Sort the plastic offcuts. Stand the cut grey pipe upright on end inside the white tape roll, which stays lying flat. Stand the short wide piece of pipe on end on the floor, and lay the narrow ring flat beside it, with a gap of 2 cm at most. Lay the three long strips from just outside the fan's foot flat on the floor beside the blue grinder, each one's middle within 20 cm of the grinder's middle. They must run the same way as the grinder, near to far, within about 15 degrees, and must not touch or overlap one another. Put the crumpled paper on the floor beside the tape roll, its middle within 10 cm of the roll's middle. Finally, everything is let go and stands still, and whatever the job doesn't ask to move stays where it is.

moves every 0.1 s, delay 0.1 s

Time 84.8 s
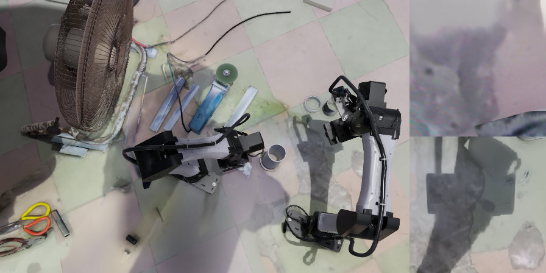C573 R601757335505597524594487532091 L523815320511599495596491527004

L497509497499499504500
L501507498500499503500
L506505499
L509502500
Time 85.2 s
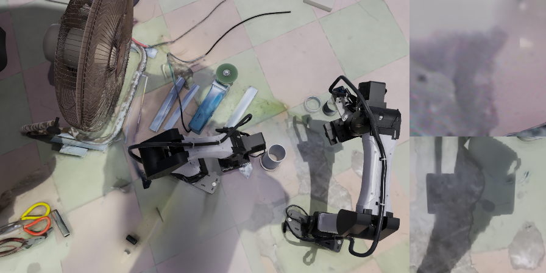C573 R601757335505597524594487532091 L523816320508599494596493527000

L509502500500499501504
L506502499
L504502499
L501502498
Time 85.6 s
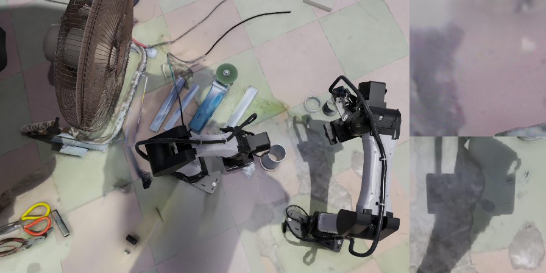C573 R601757335505597524594487532091 L527816321508599494596494527000

L499502498
L498502498
L498502498
L498502498
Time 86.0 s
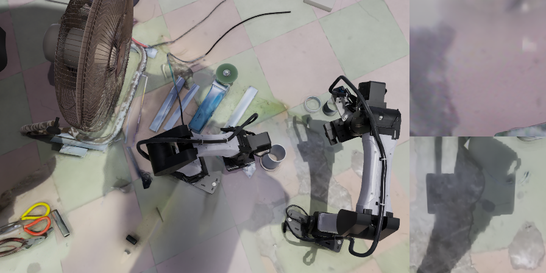C573 R601757335505597524594487532091 L527816321508599494596493527000

L498502498
L498502499
L497502499
L497502499
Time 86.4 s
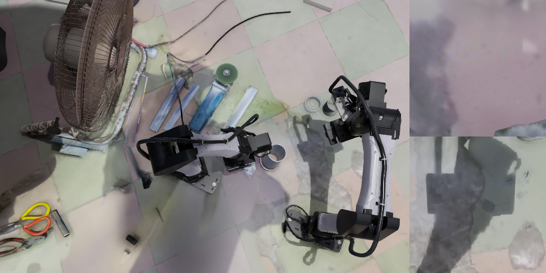C573 R601757335505597524594487532091 L527816320508599494596493528000

L497502499
L497502499
L497502499
L497502499
L497502499
L497502499
L496500499
L495498499
L493488499
L493479499
L498464506502502498500
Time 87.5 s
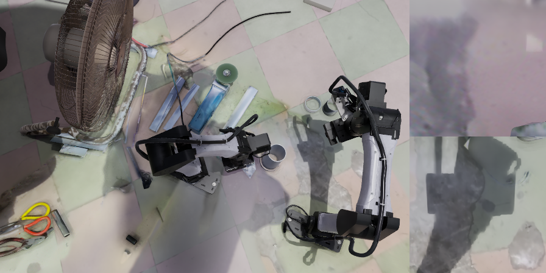C573 R601757335505597524594487532091 L525816320505600493596497528000

L506452514504505496500
L512443530507511492500
L512441544510516491500
L514441555513519490540
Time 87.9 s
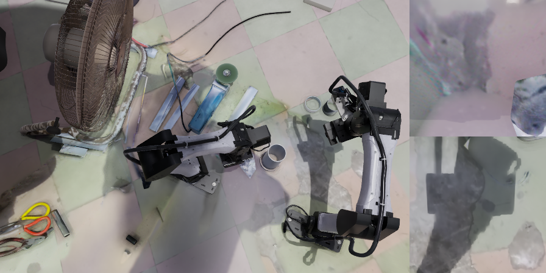C573 R601757335505597524594487532091 L523802323505600494597497525000

L514441560514521490540
L511442562516522491540
L508442562517523492540
L504443559518524492540
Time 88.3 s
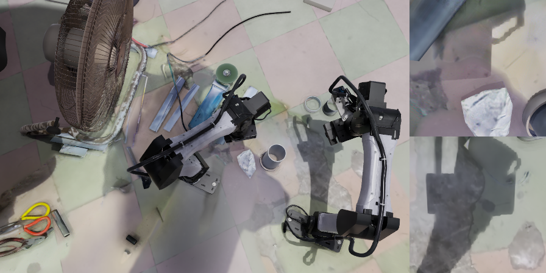C573 R601757335505597524594487532091 L527787339514599502598486514050

L502445556518523493522
L501456542515520495507
L501466530511517496500
L501478515507512497500
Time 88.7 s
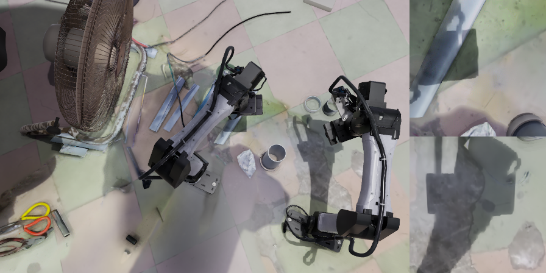C573 R601757335505597524594487532091 L528771357523596516597478493091

L501485509505508498500
L501488505503505498500
L501488505503503498500
L501488505503502498500
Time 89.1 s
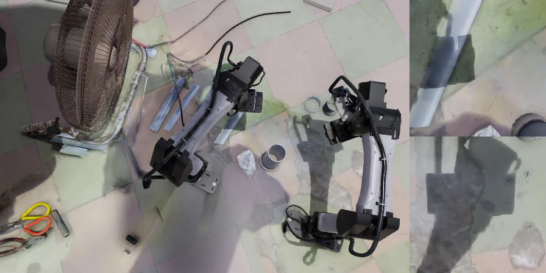C573 R601757335505597524594487532091 L528769359525596516596478485091

L500488505503501498500
L500491504502501498500
L500495502
L500497500
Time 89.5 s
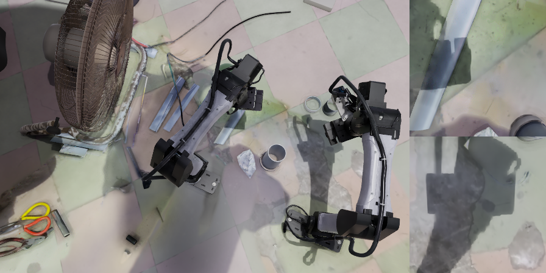C573 R601757335505597524594487532091 L528766360526595518596477484091

hold
hold
hold
hold
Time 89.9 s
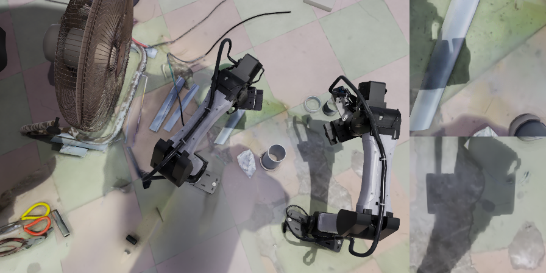C573 R601757335505597524594487532091 L528766360527595517596476483091

hold
hold
hold
hold
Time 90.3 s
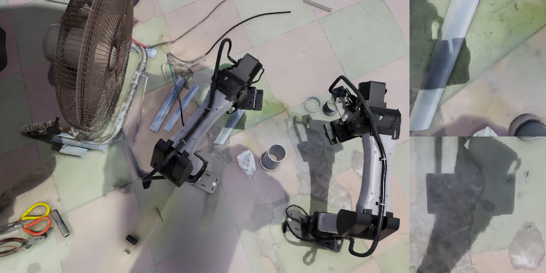C573 R601757335505597524594487532091 L528766360527595517596476483091

hold
hold
hold
hold
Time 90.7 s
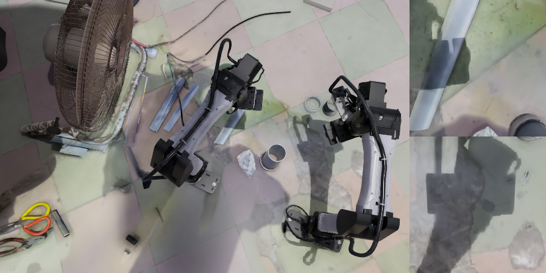C573 R601757335505597524594487532091 L528766360527595517596476483091

hold
hold
hold
hold
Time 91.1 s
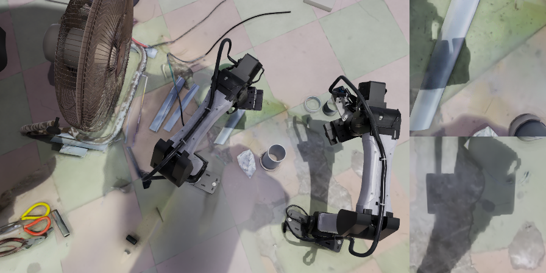C573 R601757335505597524594487532091 L528766360527595517596476483091

done
